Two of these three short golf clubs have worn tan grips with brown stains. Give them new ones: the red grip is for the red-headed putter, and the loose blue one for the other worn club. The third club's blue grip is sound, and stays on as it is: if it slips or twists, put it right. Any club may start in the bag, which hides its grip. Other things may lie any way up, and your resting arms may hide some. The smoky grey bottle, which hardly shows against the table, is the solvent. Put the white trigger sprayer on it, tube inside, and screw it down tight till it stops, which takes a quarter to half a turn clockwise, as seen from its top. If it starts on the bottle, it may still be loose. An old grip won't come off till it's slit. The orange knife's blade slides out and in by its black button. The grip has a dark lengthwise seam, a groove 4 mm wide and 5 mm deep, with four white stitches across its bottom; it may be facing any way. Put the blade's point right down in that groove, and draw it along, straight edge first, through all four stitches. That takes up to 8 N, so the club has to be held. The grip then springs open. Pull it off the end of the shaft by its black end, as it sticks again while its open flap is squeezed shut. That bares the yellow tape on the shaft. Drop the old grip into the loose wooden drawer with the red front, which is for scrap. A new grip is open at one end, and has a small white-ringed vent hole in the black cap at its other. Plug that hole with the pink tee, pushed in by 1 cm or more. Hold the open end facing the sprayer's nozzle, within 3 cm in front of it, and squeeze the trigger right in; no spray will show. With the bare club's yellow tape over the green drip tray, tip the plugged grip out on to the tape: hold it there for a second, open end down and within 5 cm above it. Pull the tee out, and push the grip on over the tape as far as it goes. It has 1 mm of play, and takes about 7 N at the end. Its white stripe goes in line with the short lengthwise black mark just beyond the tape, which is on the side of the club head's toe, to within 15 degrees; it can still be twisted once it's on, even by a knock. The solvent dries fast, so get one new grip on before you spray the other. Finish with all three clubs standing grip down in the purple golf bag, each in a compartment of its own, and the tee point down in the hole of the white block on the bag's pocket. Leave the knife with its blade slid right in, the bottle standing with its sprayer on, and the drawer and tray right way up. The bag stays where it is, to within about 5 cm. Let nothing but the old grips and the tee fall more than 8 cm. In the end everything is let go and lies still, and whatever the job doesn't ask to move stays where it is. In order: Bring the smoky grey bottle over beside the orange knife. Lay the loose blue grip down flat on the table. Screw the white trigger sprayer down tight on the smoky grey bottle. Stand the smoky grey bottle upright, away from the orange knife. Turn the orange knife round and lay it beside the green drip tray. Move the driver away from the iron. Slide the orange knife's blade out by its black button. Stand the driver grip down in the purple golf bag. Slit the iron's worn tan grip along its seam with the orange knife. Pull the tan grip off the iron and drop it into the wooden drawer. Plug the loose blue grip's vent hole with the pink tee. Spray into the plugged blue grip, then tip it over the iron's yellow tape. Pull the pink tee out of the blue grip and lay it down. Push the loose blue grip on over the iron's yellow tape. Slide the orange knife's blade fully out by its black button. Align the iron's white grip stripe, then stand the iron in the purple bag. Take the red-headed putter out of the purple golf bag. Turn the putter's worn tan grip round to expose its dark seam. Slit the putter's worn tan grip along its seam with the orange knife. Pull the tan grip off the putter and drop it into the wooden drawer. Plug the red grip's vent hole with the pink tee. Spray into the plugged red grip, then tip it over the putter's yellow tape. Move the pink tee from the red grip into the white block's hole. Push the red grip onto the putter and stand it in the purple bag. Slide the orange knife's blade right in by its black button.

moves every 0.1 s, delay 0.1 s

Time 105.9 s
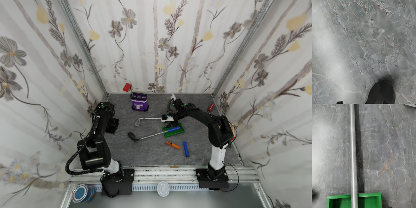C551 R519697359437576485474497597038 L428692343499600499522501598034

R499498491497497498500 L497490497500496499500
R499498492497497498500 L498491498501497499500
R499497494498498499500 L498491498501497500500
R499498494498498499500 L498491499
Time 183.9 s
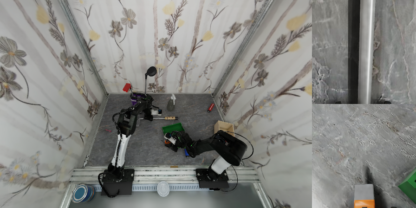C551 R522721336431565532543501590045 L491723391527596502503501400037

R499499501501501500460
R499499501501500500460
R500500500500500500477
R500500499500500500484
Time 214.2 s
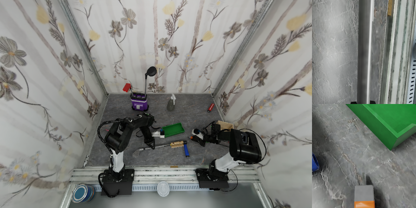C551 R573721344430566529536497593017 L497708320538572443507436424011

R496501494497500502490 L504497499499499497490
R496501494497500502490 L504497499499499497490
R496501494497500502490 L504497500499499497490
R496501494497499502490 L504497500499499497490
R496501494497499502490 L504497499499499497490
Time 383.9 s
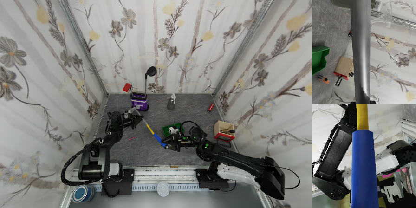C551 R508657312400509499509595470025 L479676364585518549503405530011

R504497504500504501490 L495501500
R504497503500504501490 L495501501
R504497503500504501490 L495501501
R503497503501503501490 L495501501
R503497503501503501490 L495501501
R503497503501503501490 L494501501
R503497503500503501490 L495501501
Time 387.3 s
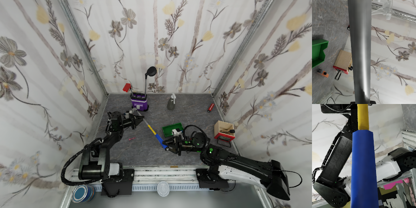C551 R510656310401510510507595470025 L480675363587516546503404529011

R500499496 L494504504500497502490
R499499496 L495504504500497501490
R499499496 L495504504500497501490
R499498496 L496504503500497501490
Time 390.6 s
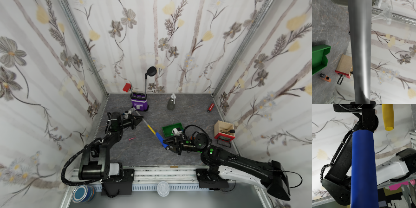C551 R510653310401504511501596472025 L479676363586517549504404528011

R498512496497497495490
R498512496497497495490
R498513496497497495490
R500515496498496495490
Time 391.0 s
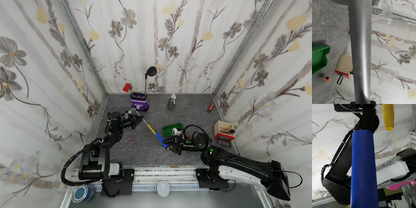C551 R510653310401504511501596473025 L479676363586517549503404528011

R502517496498495496490
R504520496499494496490
R505522494499493496490
R504520493499492497490
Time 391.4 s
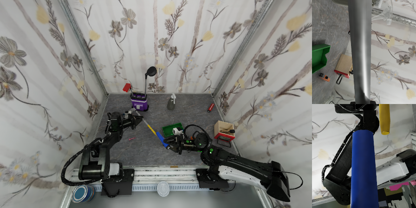C551 R511654311401504511500596473025 L479676363586517549503404529011

R502516492499493497490
R500513491499494496490
R499513491498494496490
R499513493498495495490
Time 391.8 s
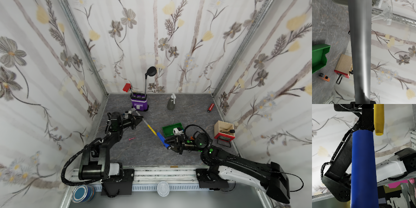C551 R512655311400502509499597474025 L479676363586517549503404529011

R499514493497495495490
R499515494497496495490
R499515494497496495490
R499515495497496494490
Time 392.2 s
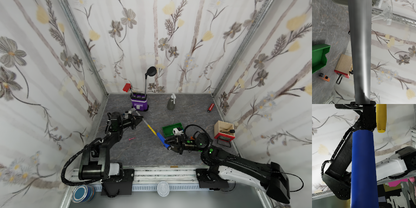C551 R512654311400501508499597475025 L479676363586517549503404529011

R499516495497496494490
R499516495497496494490
R499516494497496494490
R499516494497497494490
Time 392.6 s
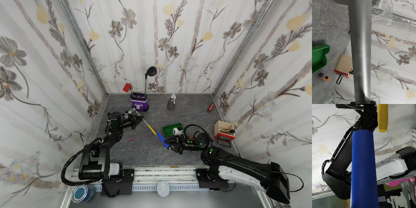C551 R512654310400501508499597475025 L479676363586518549503404529011

R499516495497497494490
R499516495497497494490
R499517495497497494490
R498517495497497494490
R498517495497497494490
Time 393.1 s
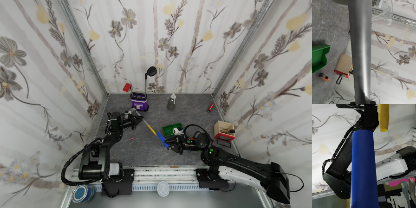C551 R512654310400501508499597475025 L479676363586518549503404529011

R499517495497497494490
R499517496497497494490
R499517496497497494490
R498517495497497494490
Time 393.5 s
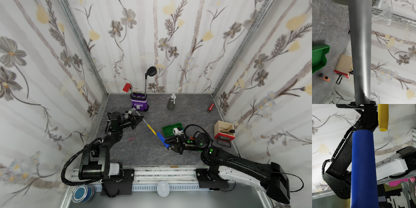C551 R512654310400501508499597475025 L479676364586517549503404529011

R498517495497497494490
R498517495497497494490
R499517496497497494490
R499517496497497494490
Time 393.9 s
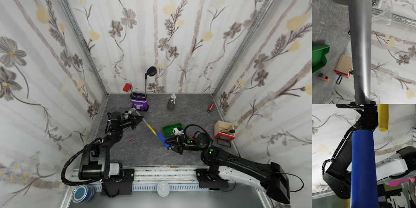C551 R512654310400501508499597475025 L479676364586517549503404529011

R499517496497497494490
R498516495497497494490
R498516495496497494490
R498516495496497494490
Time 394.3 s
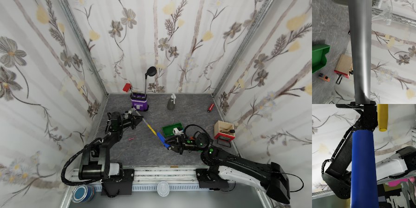C551 R512654310400501508499597475025 L479676364586517549503404529011

R499516496496497494490
R499516497496497494490
R499516496496497494490
R498516495496497494490
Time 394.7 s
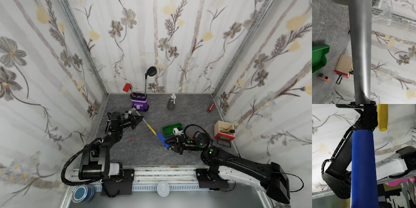C551 R512654310400501508499597475025 L479676364586517549503404529011

R498516495496497494490
R499516496496497494490
R499516497496497494490
R499516496496497494490
R498516496496497494490
R498516496496497494490
R498516496496497494490
R498516496496497494490
R498516496496497494490
R498516496496497494490
R499515496497498495490
R500510497498498496490
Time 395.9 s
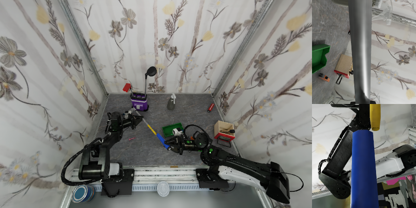C551 R512657310400504506502596473025 L479676364586517549503404529011

R500506498
R500503499
hold
hold
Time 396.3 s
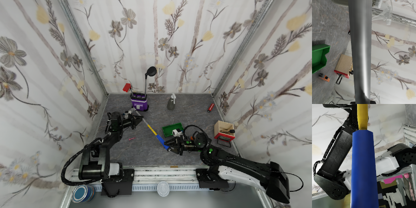C551 R512658309400506505504596472025 L479676364586517549503404529011

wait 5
R499499501
R498499502
R497499503
R497497503
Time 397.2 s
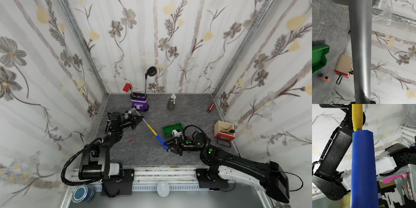C551 R512660309400508504506596471025 L479676364586517549503404529011

R497494503
R497492503
R496491504501501503490
R496489505501501503490
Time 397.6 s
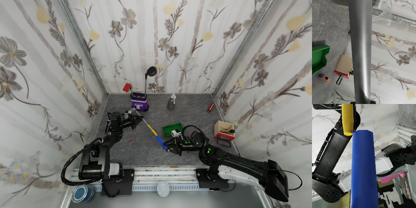C551 R511662310401510504508595470025 L479676364585517549503404529011

R496487505502501503490
R496486505502501504490
R497486505502501504490
R498487504502501504490
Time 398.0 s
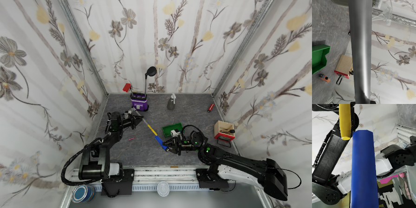C551 R510662310401511504509595470025 L479676364585517549503404529011

R498486503502501504490
R499486503502501504490
R499486503502501504490
R499486503502501504490
R499486503502501504490
R499486503502501504490
R499488503502501504490
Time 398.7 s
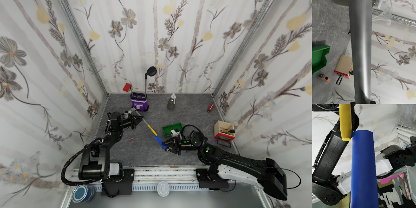C551 R510661310401510504509595470025 L479676364585517549503404529011

R499489503502501503490
R499490503501501503490
R499490503501501503490
R499490502501501503490
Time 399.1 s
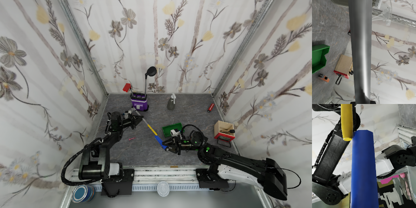C551 R510661310401510504508595470025 L479676364585517549503404529011

R500491502502501503490
R500491502502501503490
R500490502502501503490
R500491502502501503490
R500491502502501503490
R500491502502501503490
R500490502502501503490
R502490500502501503490
R503489497502501503490
R504488495502501503490
R506488493501501503490
R507488494502501503490
R507489493502501503490
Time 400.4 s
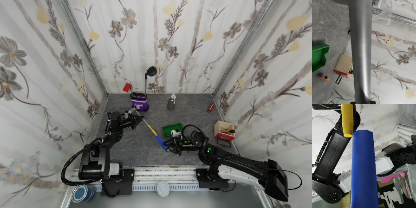C551 R511660309401510503508595469025 L479676363586517548503404529011

R505491496502502503490
R502498497
R500505499
R500506499
